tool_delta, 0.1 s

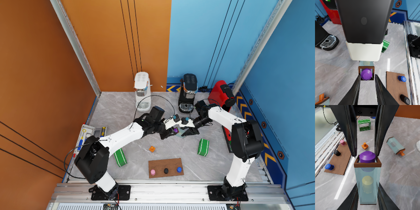R 147 759 422, -76 62 -20, -25 0 97, 36. L 90 714 404, 74 65 17, 24 -2 -97, 31. Camera 877, 0 76 64, 100 0 0

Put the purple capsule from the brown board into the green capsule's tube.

R502499501500502500464 L504497500502500500499
